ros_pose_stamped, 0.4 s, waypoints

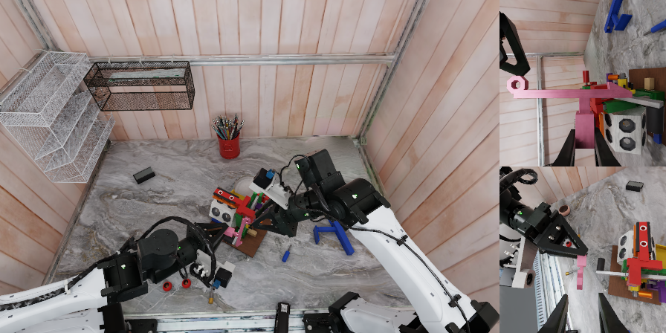R 184 -82 297, 9 79 -60, 91 -31 -26, 28. L 190 9 231, 60 -74 -29, -21 21 -96, 17. Camera -115 -55 858, 63 -1 -77, -3 -100 -1
right_pose: {position: {x: 0.1839, y: -0.0818, z: 0.2969}, orientation: {x: -0.758, y: -0.475, z: -0.279, w: 0.349}}
right_gripper: {position: 0.0277}
left_pose: {position: {x: 0.1900, y: 0.0091, z: 0.2313}, orientation: {x: -0.278, y: 0.755, z: -0.563, w: 0.190}}
left_gripper: {position: 0.0165}

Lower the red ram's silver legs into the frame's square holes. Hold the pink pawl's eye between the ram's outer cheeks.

right_pose: {position: {x: 0.1908, y: -0.0591, z: 0.2841}, orientation: {x: -0.763, y: -0.463, z: -0.295, w: 0.342}}
right_gripper: {position: 0.0273}
left_pose: {position: {x: 0.1900, y: 0.0091, z: 0.2313}, orientation: {x: -0.279, y: 0.755, z: -0.563, w: 0.190}}
left_gripper: {position: 0.0014}
